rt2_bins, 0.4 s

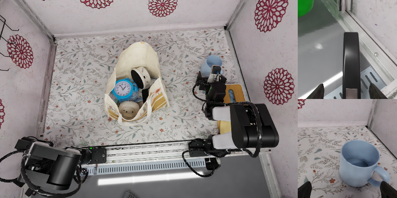R 368 -349 102, 93 -20 -30, -19 -98 5, 94. L -71 497 39, -66 39 -64, 52 86 -2, 62. Camera -9 -17 845, 33 -1 -94, -7 -100 -1

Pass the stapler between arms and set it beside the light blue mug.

0 128 128 128 128 128 128 0 126 129 120 128 128 128 88
